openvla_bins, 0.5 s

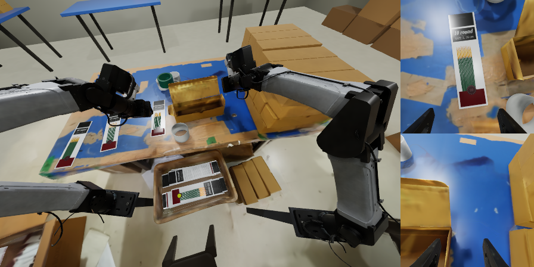R 144 -256 580, -11 -34 93, 96 -27 2, 51. L -263 -96 515, 3 0 100, 100 -5 -3, 77. Camera 528, -4 -52 -85

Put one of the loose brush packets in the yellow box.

128 128 128 128 128 128 138 142 159 164 108 121 116 237
